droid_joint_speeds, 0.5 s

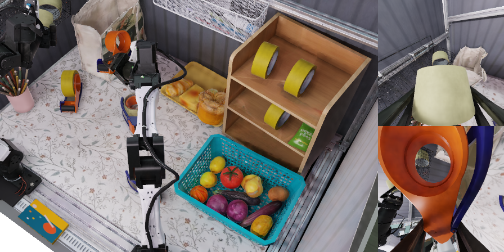R joints 36 124 121 -26 -48 51, 392 142 284, 3 95 -32, 27 -32 -91, 46. L joints -9 66 78 -34 -43 -5, 335 367 393, 78 58 -25, 55 -82 -18, 86. Camera -249 -593 1248, 49 33 -81, 55 -83 -1

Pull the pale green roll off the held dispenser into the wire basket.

[0.00, 0.00, 0.00, 0.00, 0.01, 0.00, 0.98, 0.38, 0.41, 0.66, -0.55, 0.11, -0.34, 0.09]
